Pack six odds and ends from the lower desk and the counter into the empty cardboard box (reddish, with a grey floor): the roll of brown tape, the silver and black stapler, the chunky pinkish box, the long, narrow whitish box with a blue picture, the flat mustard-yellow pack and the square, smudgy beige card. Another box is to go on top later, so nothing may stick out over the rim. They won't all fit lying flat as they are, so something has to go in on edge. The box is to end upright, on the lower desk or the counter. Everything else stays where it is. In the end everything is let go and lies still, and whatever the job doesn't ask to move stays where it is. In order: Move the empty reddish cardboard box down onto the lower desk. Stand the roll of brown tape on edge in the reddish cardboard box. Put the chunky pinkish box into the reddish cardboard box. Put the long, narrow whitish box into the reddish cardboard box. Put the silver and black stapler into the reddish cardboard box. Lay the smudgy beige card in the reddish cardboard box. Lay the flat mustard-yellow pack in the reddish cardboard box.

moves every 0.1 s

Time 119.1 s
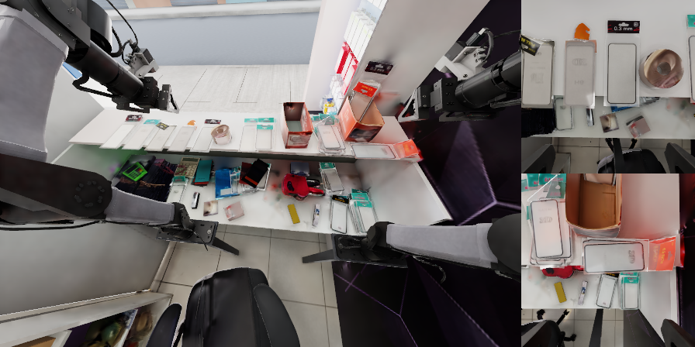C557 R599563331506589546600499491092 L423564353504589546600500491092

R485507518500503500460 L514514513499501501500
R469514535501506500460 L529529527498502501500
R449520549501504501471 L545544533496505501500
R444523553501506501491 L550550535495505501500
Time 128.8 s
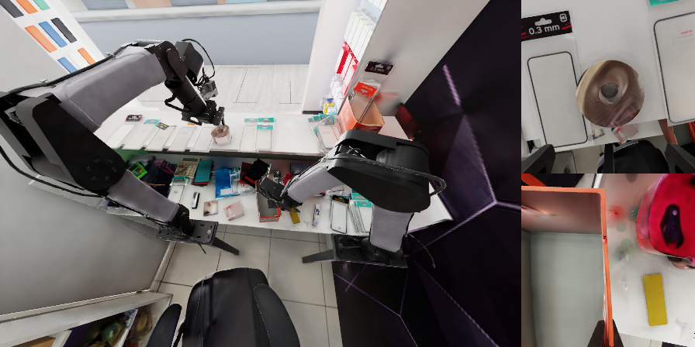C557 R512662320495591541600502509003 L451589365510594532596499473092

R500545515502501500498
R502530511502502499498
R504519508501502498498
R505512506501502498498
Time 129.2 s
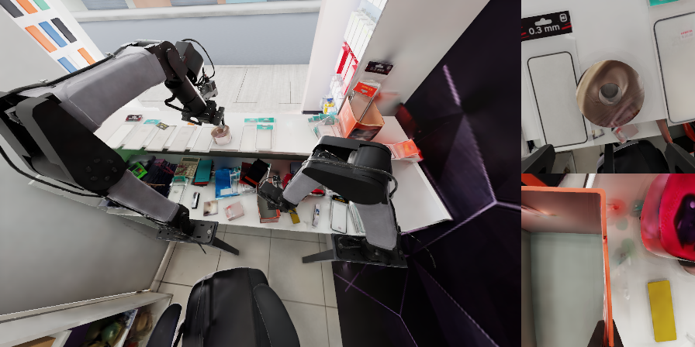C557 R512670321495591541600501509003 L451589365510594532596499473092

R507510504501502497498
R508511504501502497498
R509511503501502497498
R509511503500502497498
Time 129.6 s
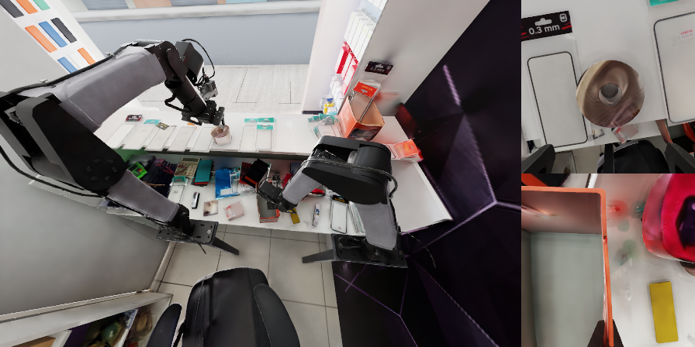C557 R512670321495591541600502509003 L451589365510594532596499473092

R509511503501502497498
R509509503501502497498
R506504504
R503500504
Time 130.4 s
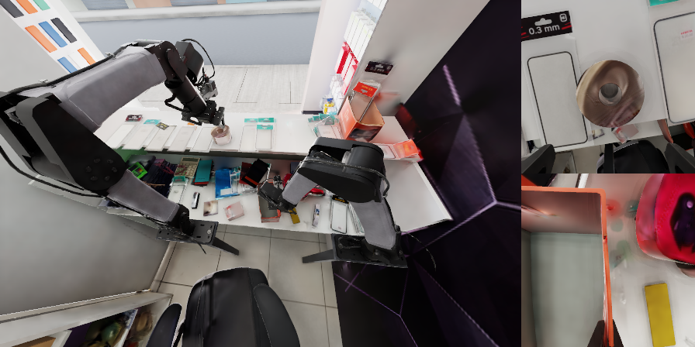C557 R514672322498591542600499507003 L451589365510594532596499473092

hold
hold
hold
R497510501500500501498 L501515500495500501500
R494521503501500503498 L501531501491500502500
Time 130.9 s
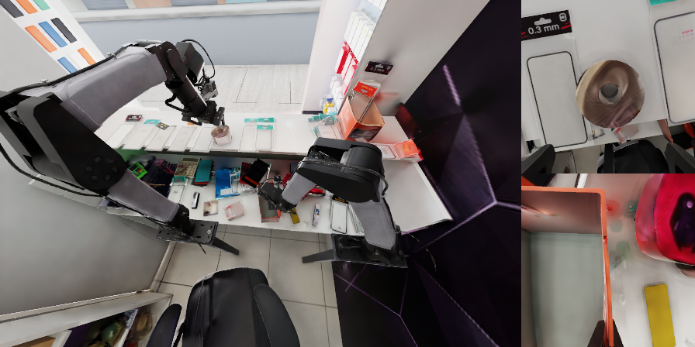C557 R514674322498591542600499507003 L451590366509595531596499473092

R495527503 L503540505491500503500
R495525503501500502498 L504542508492500502500
R493516503 L507528519502500499500
R492511504501500503498 L509517529511499497500
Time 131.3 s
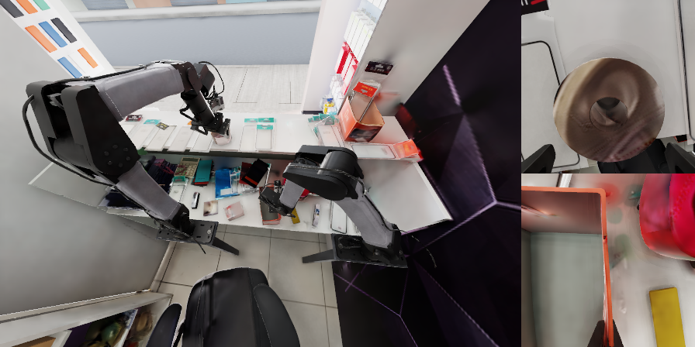C557 R515683322499591542600498507003 L452603367507597523596500472092

R494508503 L508513530514499496500
R497509501 L508512528513499496500
R498506500499500500498 L505510520509499497500
R499504499 L503508513506499498500
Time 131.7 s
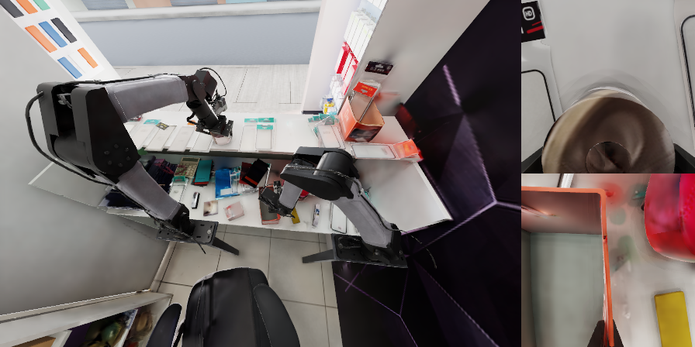C557 R514684323498590543600499507003 L453608373510594531596500472092

R499504499499500500520 L501506506502499499500
R501503498499500500520 L499505500500499500500
R501503498499500500533 L499502500499499500460
R500502498499499500518 L499502500499499500460
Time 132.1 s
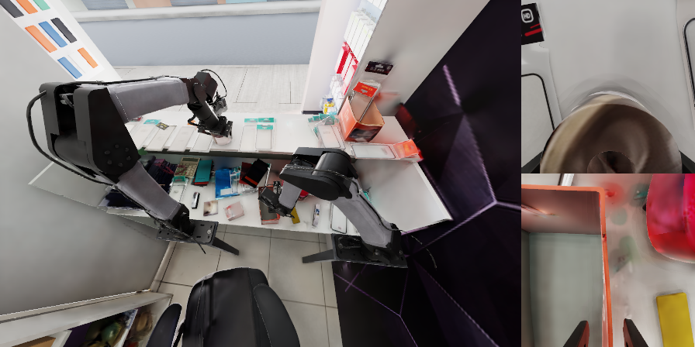C557 R514685323498590543600499507034 L453609373510594532596500472084

R500502498499499500510 L500501500500499500460
R500501498 L500501500500499500460
L500501500499499500460
hold
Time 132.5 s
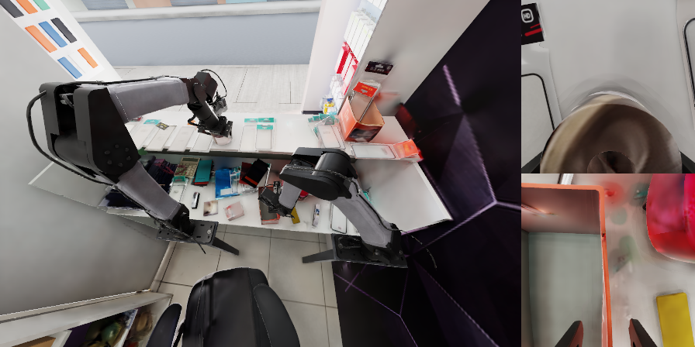C557 R514685323498590543600499507039 L453609373510594532596500472084

R503499497498500499518 L499500496498499501490
R505497495497500497518 L498499491496499501490
R511477491496499495510 L499474481498502500490
R516456487494499494500 L501450471500505499490
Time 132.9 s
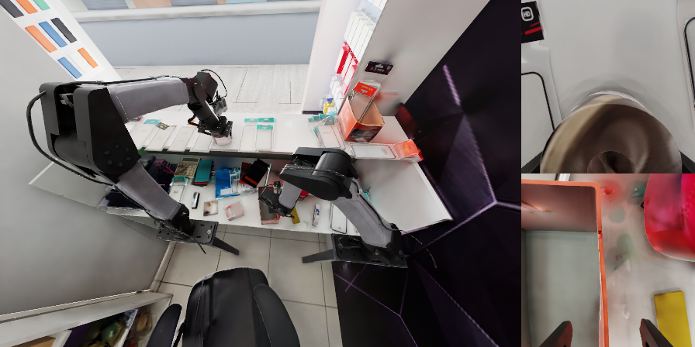C557 R515684322499591542600497507057 L453608372509595530596500472084

R513437484492498499511 L513444452506516495490
R508427483491497505511 L524441440514526491490
R514429472485496513506 L536456431521535487490
R524435459479494519500 L541477429521538486490
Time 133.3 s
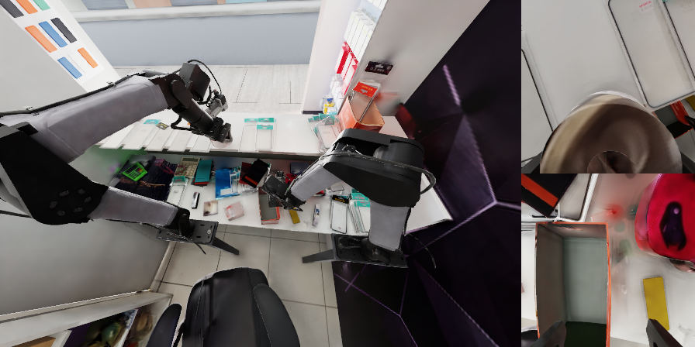C557 R516660320489592538599509508068 L459596353522590537588498452084

R532437448474493521500 L545492434521538485490
R531437445472492523500 L549491441522537483490
R526435442472491524500 L557487449523536478490
R526436438471490525500 L565483453524536474490
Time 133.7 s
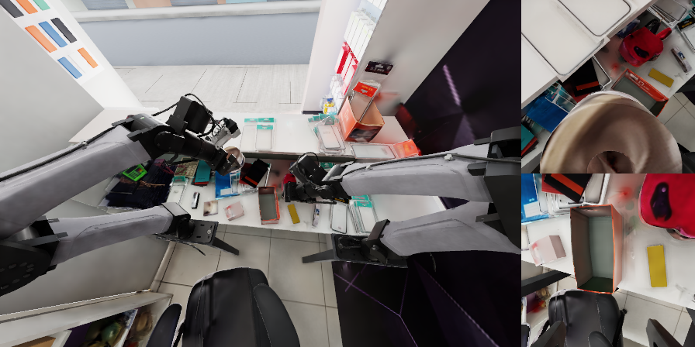C557 R525637312464590523593536505068 L472600329546582535564496423084

R523433439472490526500 L574483459524535469490
R520430441473489527500 L580482462523535466490
R515433448476490526500 L583485467520533464490
R509431458481491527500 L585485470518532463490
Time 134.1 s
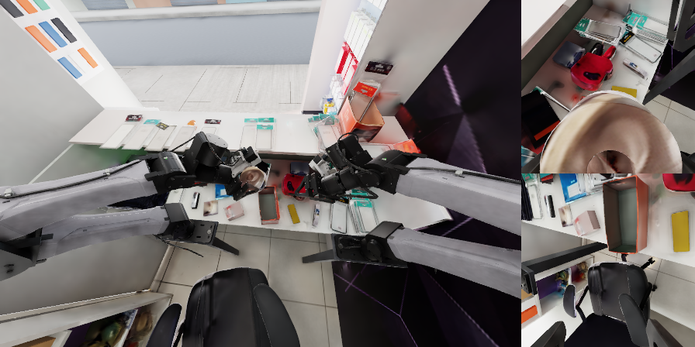C557 R532616304442581508581558499068 L492609313572566521532496405084

R505442468486492524500 L578487473516530465490
R503451474490493520500 L571486474515528467490
R499464481494493515500 L556484479512523472490
R497470487497495512500 L548481483511519474490
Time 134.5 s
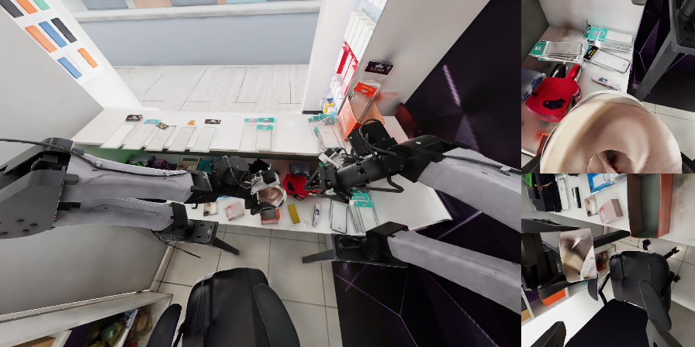C557 R535604302431572502572569495068 L507621304582557504508495400084

R496479491499496509500 L533483489508513482490
R495485494500497507500 L520492492505509490490
R495487493500497506500 L513486495505507491490
R495487493500497506500 L511483498505506491490
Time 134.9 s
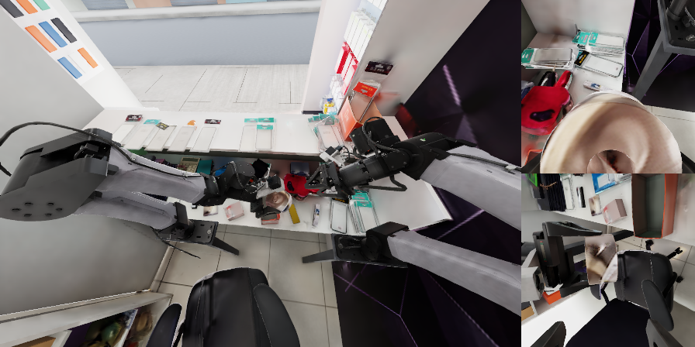C557 R535603302430571502571570495068 L511625302583555500503495400084

R495487493500497506500 L511479498505505490490
R495488493500497506500 L510479498505505490490
R495488493500497506500 L510480498505505490490
R494487493500497506500 L510480498505505491490
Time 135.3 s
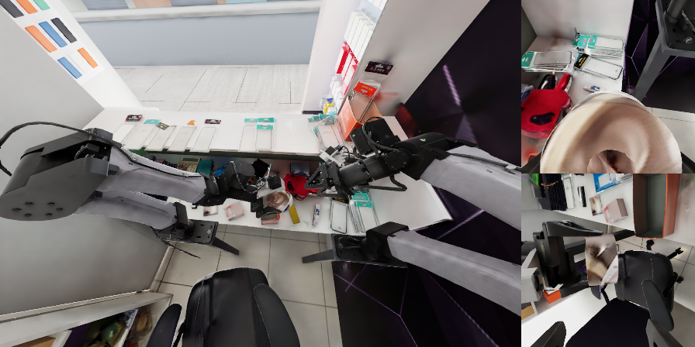C557 R535603302429570502570571496068 L512623302585553499501496400084

R495488493500498505500 L508482499504504492490
R497491494500499504500 L506486499503503494490
R498494495 L505488500502502495490
R499498497 L503491501502501497490
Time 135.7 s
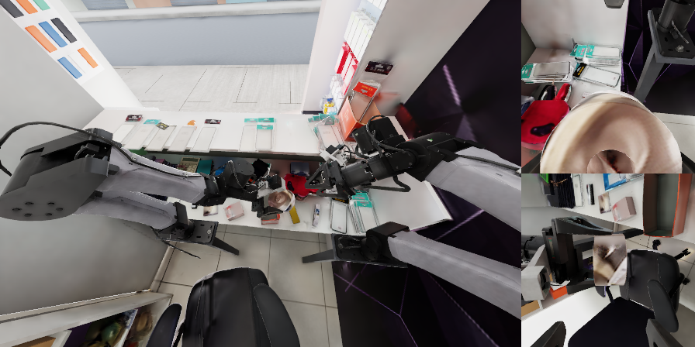C557 R534600301426567501567574498068 L513621301587550497498498400084

L502493501
L501495502
L501497502
hold
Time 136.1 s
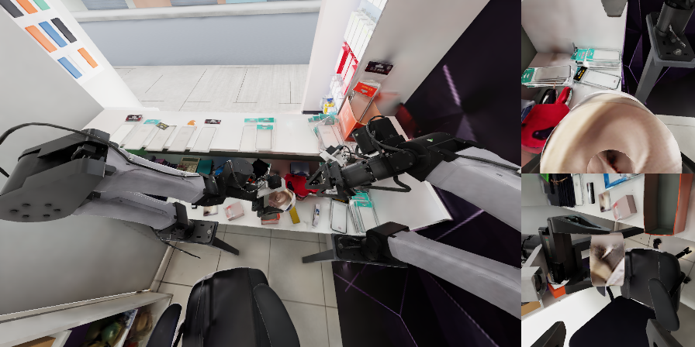C557 R534600301426567501567574497068 L514620301588548497497500400084

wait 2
R483514510501503500500
R467527519503506501500
R461535518503505501500
R465537519504507500500
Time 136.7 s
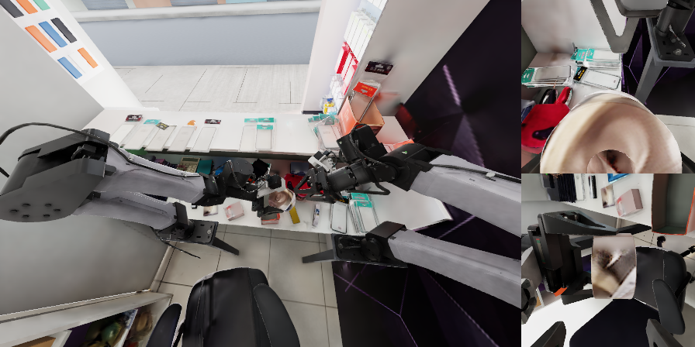C557 R527604299425566498566575498068 L514620301588548497497500400084

R470531519505507500500
R473528515506506500500
R480524511505504499500
R488524506503503497500
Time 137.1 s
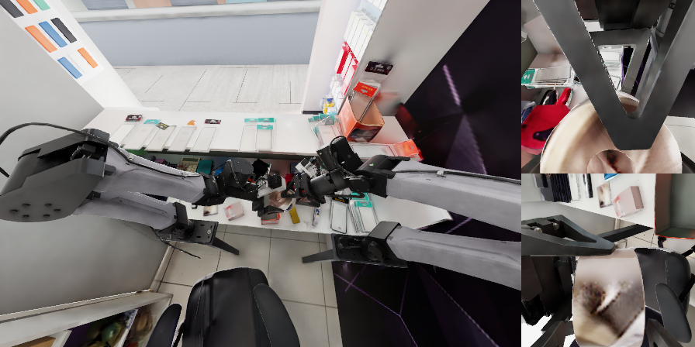C557 R518614300426567497567574495068 L514619301588548498497500400084

R496518505502503497500
R502514503502502497500
R504506506504502498483
R504500507505502500483
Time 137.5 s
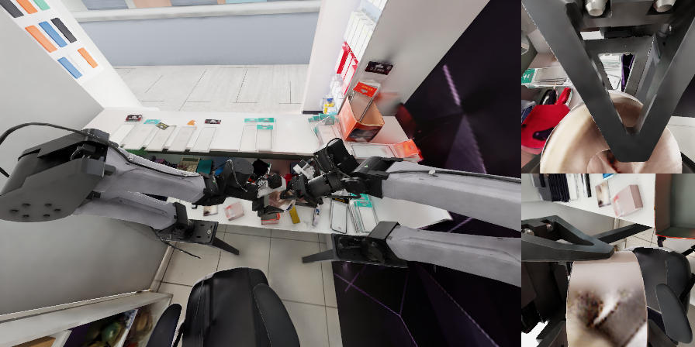C557 R517615300426567496567574495061 L514619301588548497497500400084

R504500507505502500460
R503500506505502499460
R501499506505501500460
R501499506505501500460
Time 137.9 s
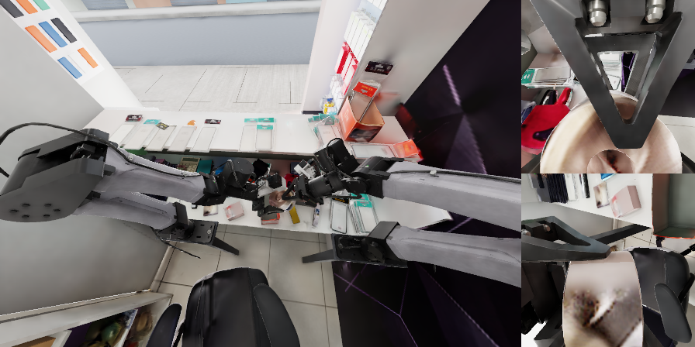C557 R517615300427568497568573494046 L514619301588548497497500400084

R501499506505501500460
R501499506505501500490
R501499506505501501490
R501500506505501501490
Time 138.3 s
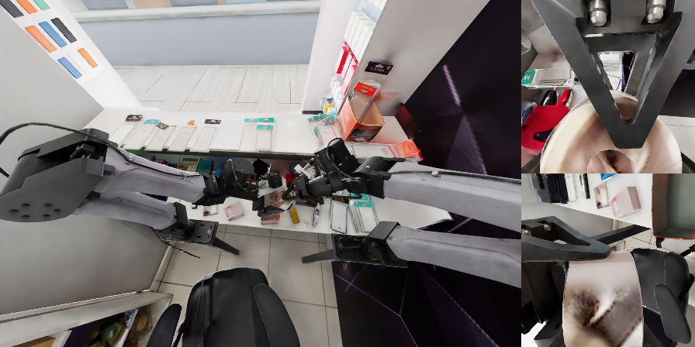C557 R517615300427568497568573495046 L514619302588548497497500400084

R500500505504501501490 L499502499
R500500505504501500490 L498502499
R500501505 L498502500
R500500504 L498502500
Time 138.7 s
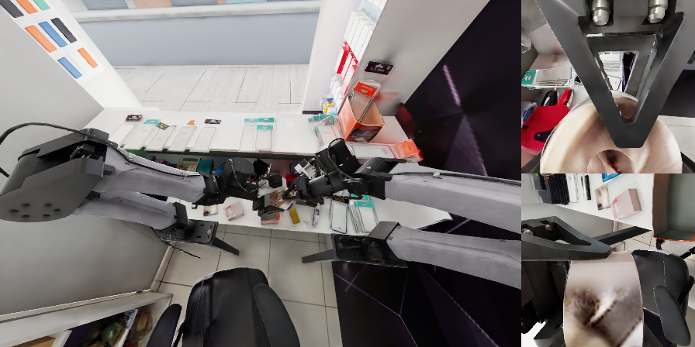C557 R517615300426568498568573496046 L514619302588548498497500400084

R499500504 L498502499
R499500503 L498502498
R499500503 L498502499
R499500503 L498502499
R499500503 L498502499
R499500503 L499502498
R499500503 L499502499
R499500502 L498502499
R500500502 L499502499
R500500502 L499502498
R500500502 L499502498
R500500502 L499502499
